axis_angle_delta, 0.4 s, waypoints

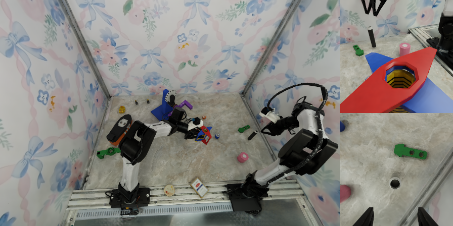R 285 -466 168, 32 21 -92, 57 -82 1, 51. L 276 -92 150, -24 -93 -27, -97 25 0, 29. Camera -123 113 859, 62 -3 -78, -5 -100 1

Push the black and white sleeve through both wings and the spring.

right position: 0.7 0.6 -1.7; rotation: -0.23 -0.94 0.24 0.2; gripper: 5.2
left position: 0.0 0.0 0.0; rotation: -0.61 -0.79 0.01 0.1; gripper: 0.0
